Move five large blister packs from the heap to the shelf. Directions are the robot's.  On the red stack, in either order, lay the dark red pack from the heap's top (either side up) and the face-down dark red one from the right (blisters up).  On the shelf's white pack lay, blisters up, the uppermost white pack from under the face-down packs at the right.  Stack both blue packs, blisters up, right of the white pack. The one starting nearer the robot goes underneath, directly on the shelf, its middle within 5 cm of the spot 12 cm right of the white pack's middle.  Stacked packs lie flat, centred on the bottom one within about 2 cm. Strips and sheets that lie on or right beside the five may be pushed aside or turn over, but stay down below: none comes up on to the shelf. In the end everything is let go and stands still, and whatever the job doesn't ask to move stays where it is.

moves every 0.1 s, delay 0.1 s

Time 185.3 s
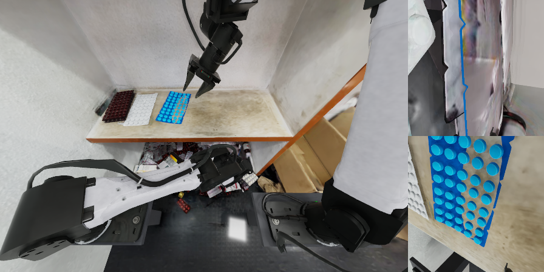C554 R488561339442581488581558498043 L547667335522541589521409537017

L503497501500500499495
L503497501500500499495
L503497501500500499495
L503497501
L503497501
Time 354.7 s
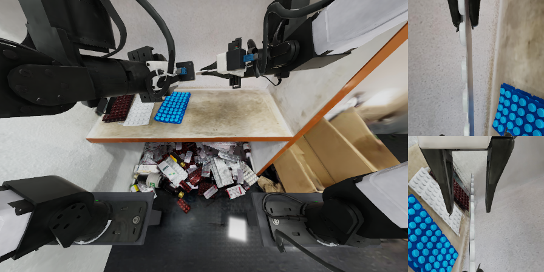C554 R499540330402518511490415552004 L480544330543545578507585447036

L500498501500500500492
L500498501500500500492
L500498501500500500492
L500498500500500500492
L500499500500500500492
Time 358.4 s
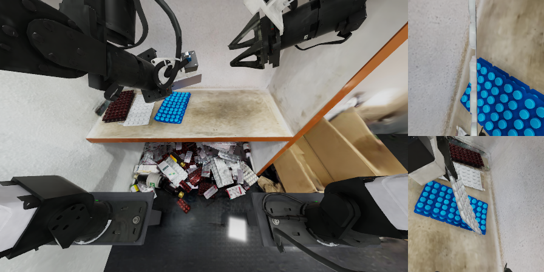C554 R517530332414545525506461592042 L475551334523566571527566430004

R515484501472533488500 L475499520489458498500
R517483498473535489500 L474497519493457501500
R519482496475537489500 L473497518496456503500
R521481495478539490500 L472496516500456506500
R523480493480541490500 L471496515503456509500
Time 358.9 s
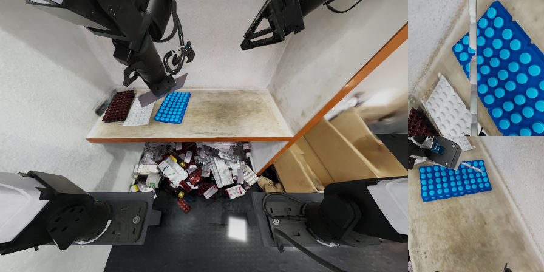C554 R524523331435568534542495591042 L467556338488581557559552439004

R525478492483543491500 L470495514507457513500
R527477491485544491500 L469494514510458516500
R529475489488546492500 L469494513514461521500
R531474488491547492500 L469494514517465525500
R533473487495548493500 L472498514518472525500
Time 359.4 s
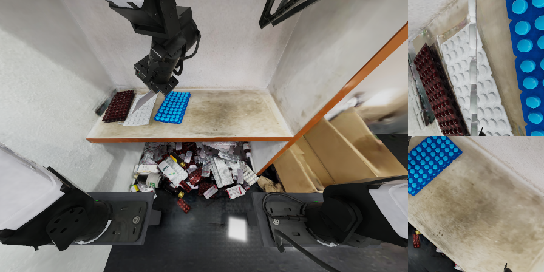C554 R532514327463583542582507557042 L456560340446575538570565471004

R534471487498548493500 L474501514519479524500
R533473487501545494500 L483495511516487517500
R530474488503541494500 L489489509512493512500
R522483492504528495500 L495484509509497507500
R515489497504517496500 L497486508507499506500
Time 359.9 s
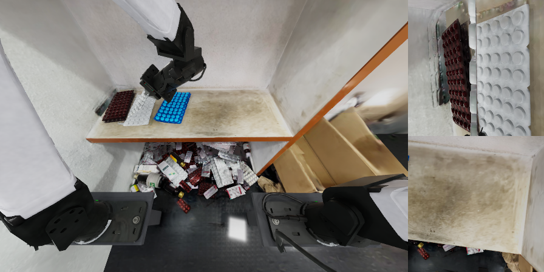C554 R542505322493587548600504508042 L450564342425558531559580494004

R509495498503508496500 L497490506504500506500
R505496497502504497500 L497491505503500505500
R503496497502502497500 L498493504501501504500
R502496497502500497500 L499496503501501503500
R502497497501500497500 L499498501
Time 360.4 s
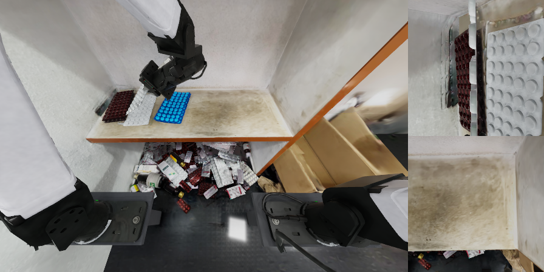C554 R544504322499587550600503497042 L449561344422554533556583499004

R502497497
R501498499
hold
hold
hold
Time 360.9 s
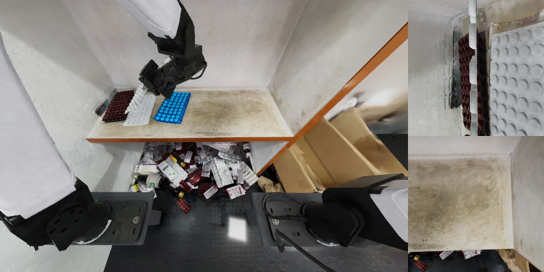C554 R545503322502586551600500496042 L449561344422552534555583499004

L498508499499499500500
L496514498
L495518497498498500500
L493519496498498500500
L492518494497498500500
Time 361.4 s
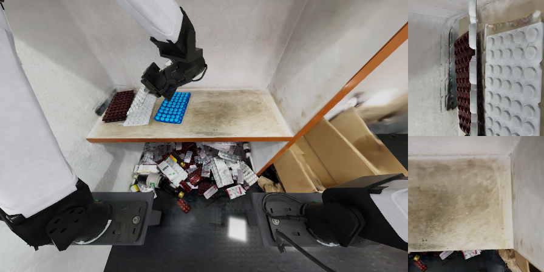C554 R545503322502586551600500496042 L449563345422552534555584499004

L492514493497498500500
L492513493497498500500
L493514493498498499500
L492515493497497500500
L492516492497497500500
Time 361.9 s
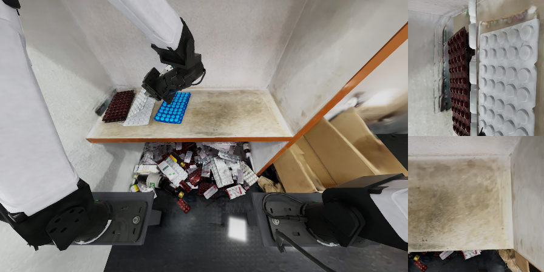C554 R545503322502586551600500496042 L448567345421552533555584499004

L492515493498498499500
L493511494
L494508493
L495506493
L496506494
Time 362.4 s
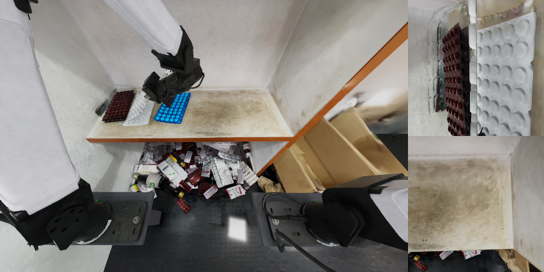C554 R545503322502586551600500496042 L447569344421552532555584499004

L496505494
L496505494
L497505495
L498503497
hold
hold
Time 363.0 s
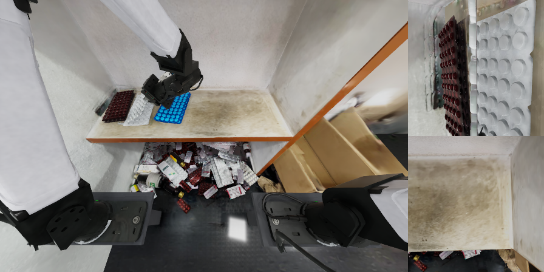C554 R545503322502586551600500497042 L446571343421553530555584498004

hold
hold
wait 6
L500501500501499494538
L500503500501499487538
L500504500500500482520
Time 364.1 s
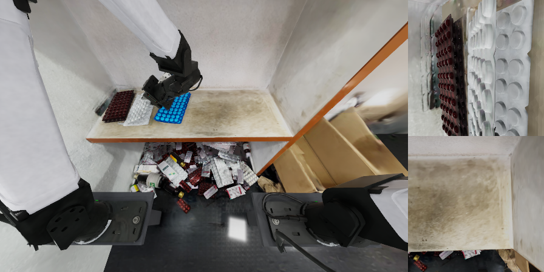C554 R545503322502586551600500497042 L445572343422555530558582499031

L502503500499501479500
L503506499498502479500
L504508498497503478500
L512506498496504483500
L519501498497504488500
